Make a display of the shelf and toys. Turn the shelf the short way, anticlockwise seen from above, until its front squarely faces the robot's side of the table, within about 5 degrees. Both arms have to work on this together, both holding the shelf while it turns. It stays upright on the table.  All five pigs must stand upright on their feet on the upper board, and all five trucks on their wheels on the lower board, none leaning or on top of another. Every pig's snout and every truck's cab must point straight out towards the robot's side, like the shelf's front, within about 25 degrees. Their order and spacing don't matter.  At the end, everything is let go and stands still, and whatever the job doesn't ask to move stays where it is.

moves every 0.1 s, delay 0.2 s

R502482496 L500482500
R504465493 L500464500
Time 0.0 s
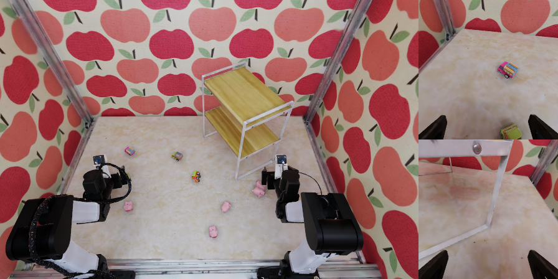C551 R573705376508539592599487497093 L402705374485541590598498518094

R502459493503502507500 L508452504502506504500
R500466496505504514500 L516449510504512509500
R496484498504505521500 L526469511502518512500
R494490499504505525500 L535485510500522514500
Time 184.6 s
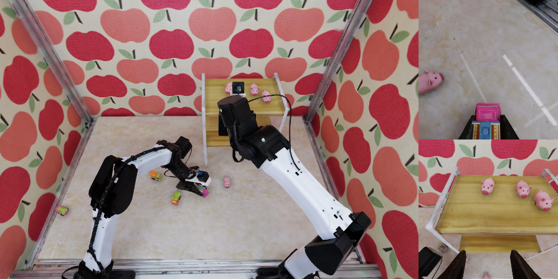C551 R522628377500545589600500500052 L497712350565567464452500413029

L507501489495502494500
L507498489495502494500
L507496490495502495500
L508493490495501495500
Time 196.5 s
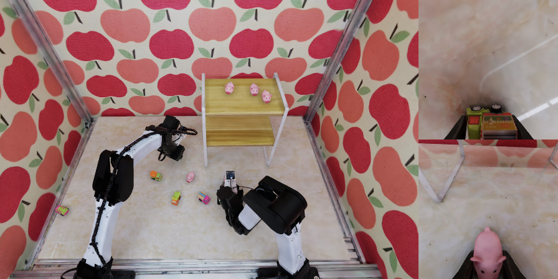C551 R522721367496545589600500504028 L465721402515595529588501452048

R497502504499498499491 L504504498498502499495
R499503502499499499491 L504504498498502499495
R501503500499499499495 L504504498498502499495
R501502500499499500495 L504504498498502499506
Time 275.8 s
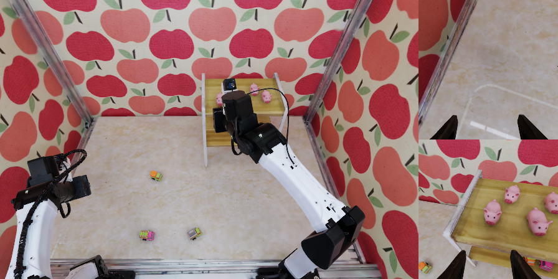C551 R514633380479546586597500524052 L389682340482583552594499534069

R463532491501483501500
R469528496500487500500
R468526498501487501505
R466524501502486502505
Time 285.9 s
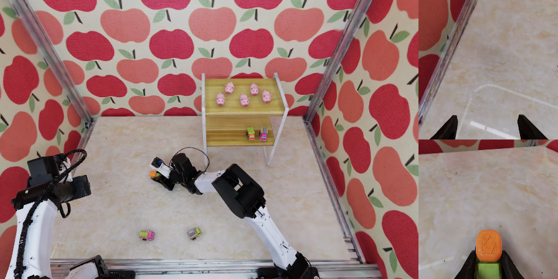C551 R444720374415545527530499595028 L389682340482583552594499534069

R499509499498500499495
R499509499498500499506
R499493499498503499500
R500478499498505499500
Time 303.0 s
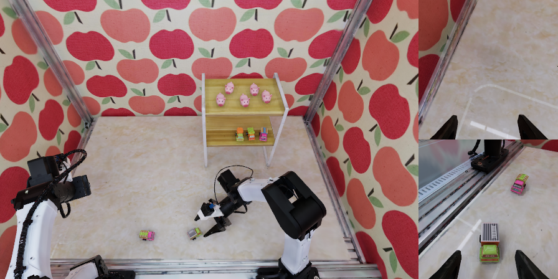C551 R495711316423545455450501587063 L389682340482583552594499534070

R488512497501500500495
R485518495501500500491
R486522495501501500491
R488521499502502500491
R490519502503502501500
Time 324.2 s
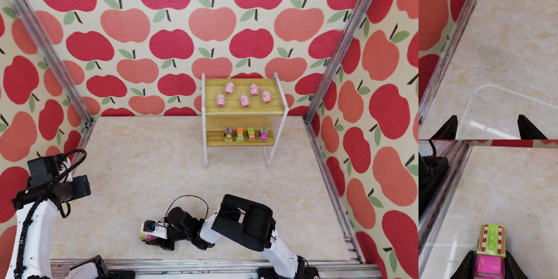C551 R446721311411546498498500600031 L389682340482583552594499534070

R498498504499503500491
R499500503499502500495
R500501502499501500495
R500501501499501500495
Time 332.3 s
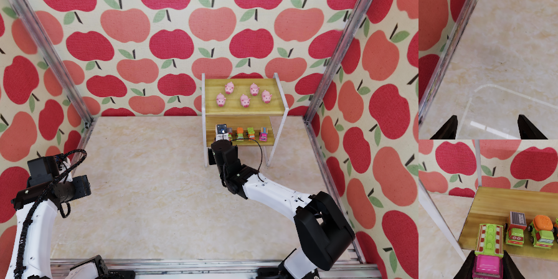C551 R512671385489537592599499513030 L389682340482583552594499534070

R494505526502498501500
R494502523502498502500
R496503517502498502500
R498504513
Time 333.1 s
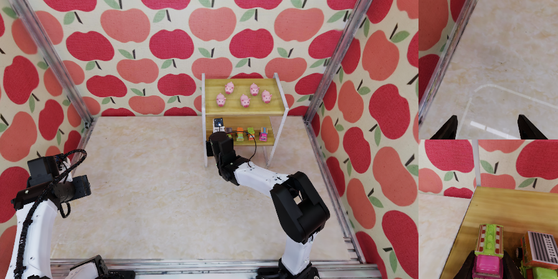C551 R510679398488538592599500514030 L389682340482583552594499534070

R500496502502499500506
R500497502
R500498502
hold
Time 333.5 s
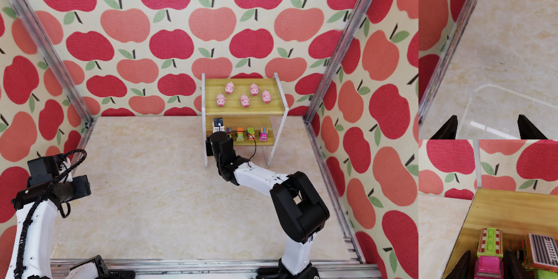C551 R510679398487537592599500514041 L389682340482583552594499534070

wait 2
R502497488
R504495474
R506493460
R508488451
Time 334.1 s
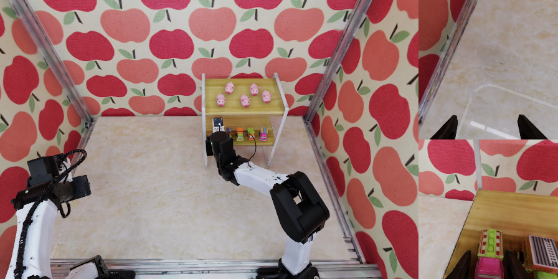C551 R510679397487537592599499514041 L389682340482583552594499534070

R506486456
R508491461
R510500466498503499500
R511506468496503498500
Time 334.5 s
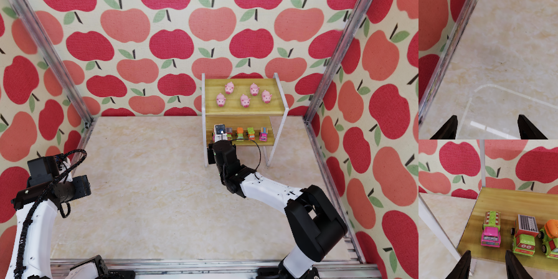C551 R511672385484533593599500517041 L389682340482583552594499534070

R510507471496503498500
R510507475496503499500
R509508478496503498500
R509509480496502498500
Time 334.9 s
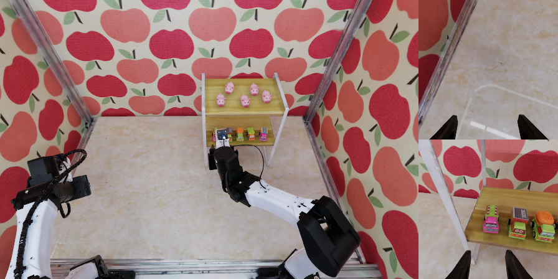C551 R512671378485533593599501516041 L389682340482583552594499534070

R509509481496502498500
R509509481496502498500
R508509482497502498500
R507509483497502498500
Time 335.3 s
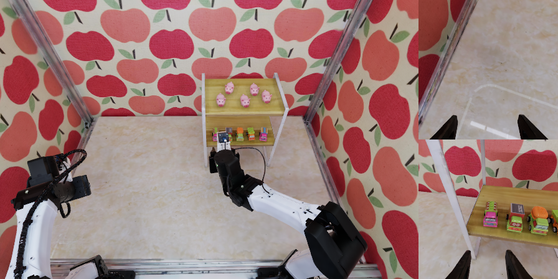C551 R512670375485533593599501516041 L389682340482583552594499534070

R508511486497502498500
R508510489497502498500
R508510491497502498500
R507510491497502498500
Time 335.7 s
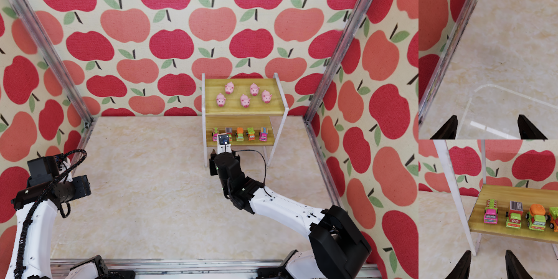C551 R512670373485533593599500516041 L389682340482583552594499534070

R507510491497502498500
R507510491497502498500
R507510491497502498500
R507510491497502498500
R505508492497501499500
R504506494
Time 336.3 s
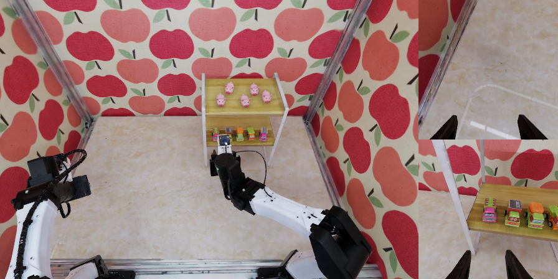C551 R513671372486534593599500515041 L389682340482583552594499534070

R504506494
R504506494
R504506494
R504506494
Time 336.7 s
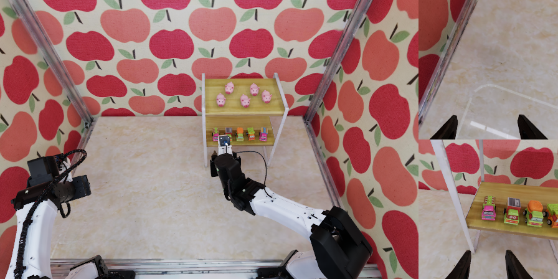C551 R513671372486534593599500515041 L389682340482583552594499534070

R503506494
R503506495
R503505495
R502504496
R502504496
R502504496
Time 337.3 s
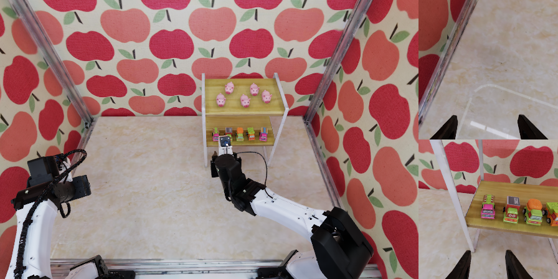C551 R514671372486535593599500515041 L389682340482583552594499534070

R502504496
R502504496
R502504496
R502504497
R501503497
R500502498
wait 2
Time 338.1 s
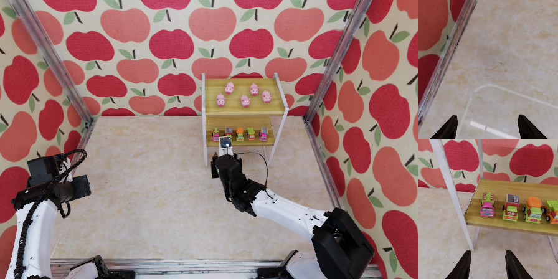C551 R514672371486536592599500515041 L389682340482583552594499534070

hold
hold
hold
hold
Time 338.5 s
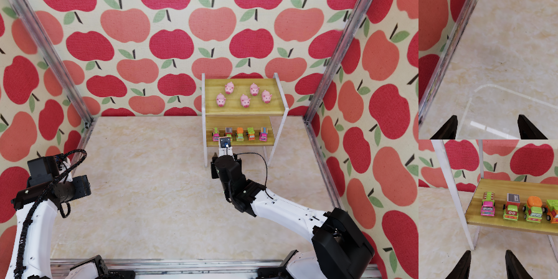C551 R514672371487536592599500515041 L389682340482583552594499534070

hold
hold
hold
hold
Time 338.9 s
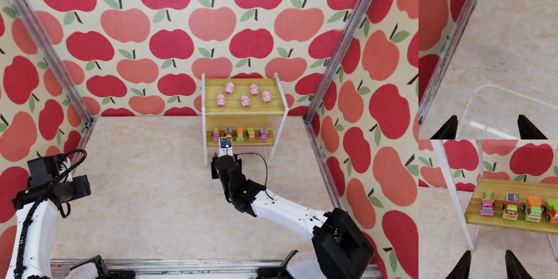C551 R514672371487536592599500514041 L389682340482583552594499534070

hold
hold
hold
hold
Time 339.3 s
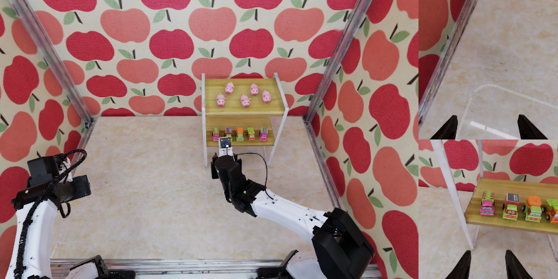C551 R514672371487536592599500514041 L389682340482583552594499534070

done
